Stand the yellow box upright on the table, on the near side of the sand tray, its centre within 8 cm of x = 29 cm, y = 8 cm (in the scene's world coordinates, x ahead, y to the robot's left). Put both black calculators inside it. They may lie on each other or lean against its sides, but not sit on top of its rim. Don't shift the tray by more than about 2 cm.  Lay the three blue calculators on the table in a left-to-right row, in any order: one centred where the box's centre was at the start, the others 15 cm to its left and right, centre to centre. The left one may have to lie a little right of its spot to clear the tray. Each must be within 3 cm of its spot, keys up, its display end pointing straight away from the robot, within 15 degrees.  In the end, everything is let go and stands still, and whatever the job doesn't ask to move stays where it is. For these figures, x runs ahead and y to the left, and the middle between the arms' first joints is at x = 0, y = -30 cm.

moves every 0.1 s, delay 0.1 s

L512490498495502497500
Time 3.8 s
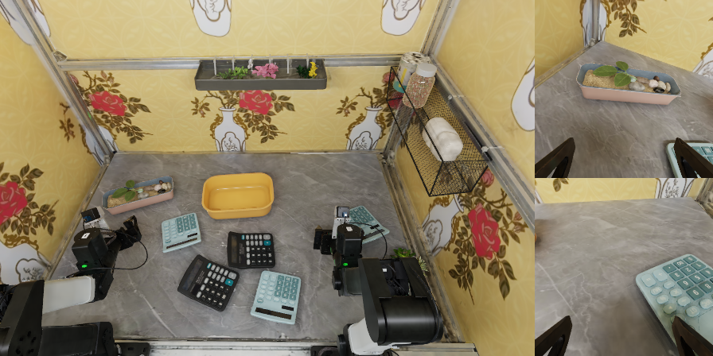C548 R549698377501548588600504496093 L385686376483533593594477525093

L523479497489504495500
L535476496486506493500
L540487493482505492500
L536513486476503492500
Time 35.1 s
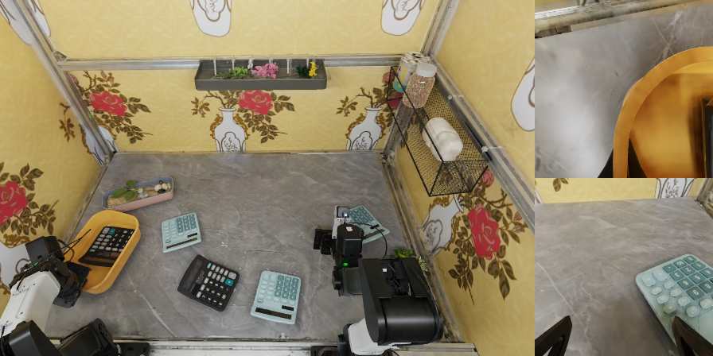C548 R549698377501548588600504496093 L364701333470591527527481594011

L504516490493500498518
L505519486491499497500
L506519484490499496500
L506518484490499496500
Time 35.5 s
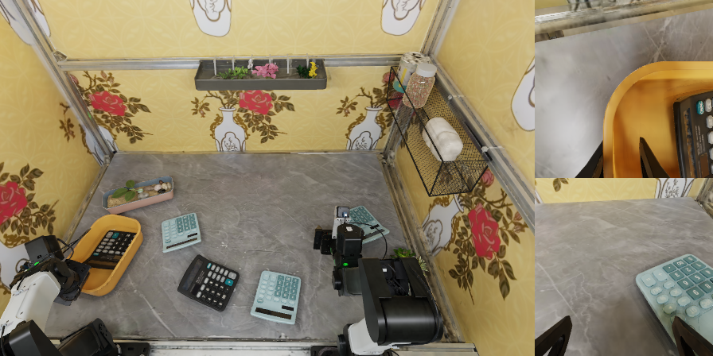C548 R549698377501548588600504496093 L363701334469591528527480594029

L505498486492499498500
L504477488494499499500
L504458491497499500500
L504446494
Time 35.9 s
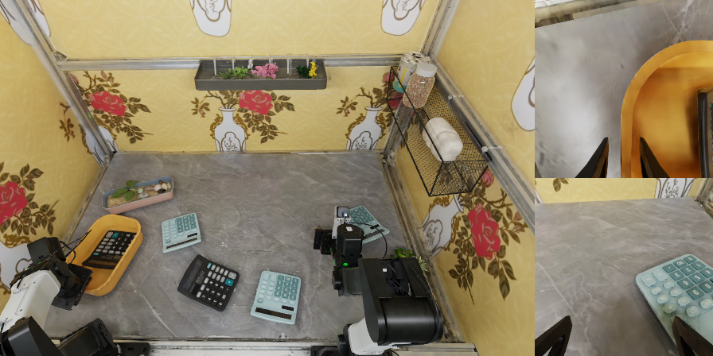C548 R549698377501548588600504496093 L364698331471593523527485595029

L506463493
L507484490495499498500
L506499489494499497500
L504499492496499498500
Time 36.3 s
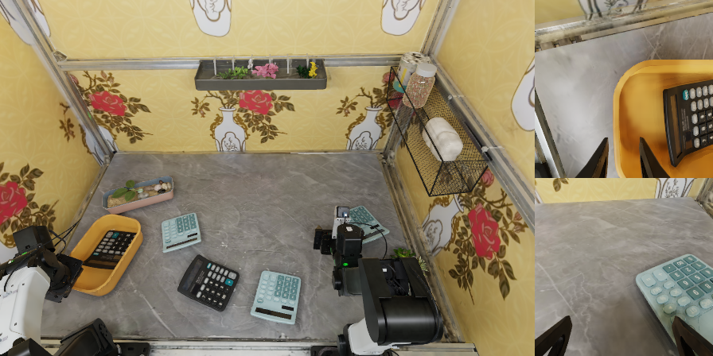C548 R549698377501548588600504496093 L365690330471593523527485595029

L501497496
L500496498
L499496499
L499496501
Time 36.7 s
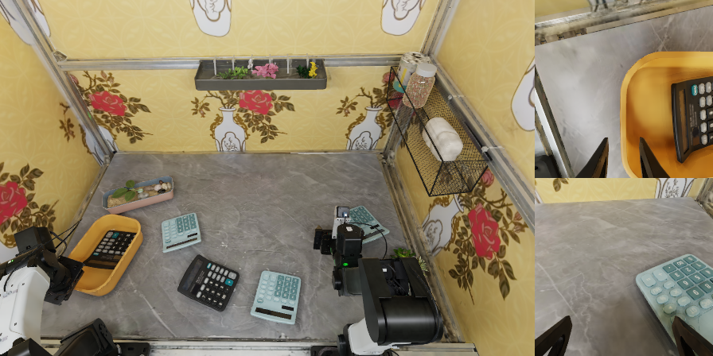C548 R549698377501548588600504496093 L366689329472593521526486595029

L499498501
hold
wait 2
L513496504500508498500
L526492507501515496500
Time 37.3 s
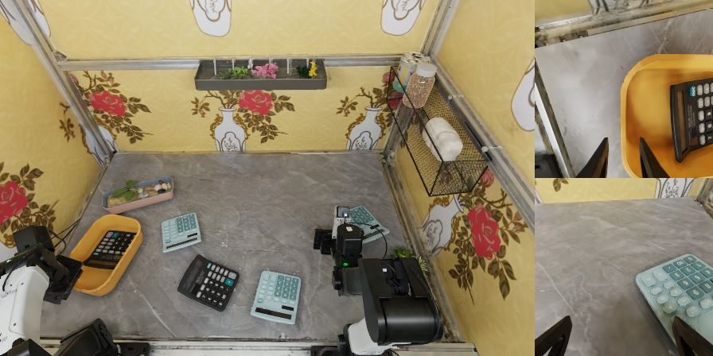C548 R549698377501548588600504496093 L366689329471593521527486595029

L536492509501521494500
L541493508501523492500
L542496507500524491500
L543498506500525490500
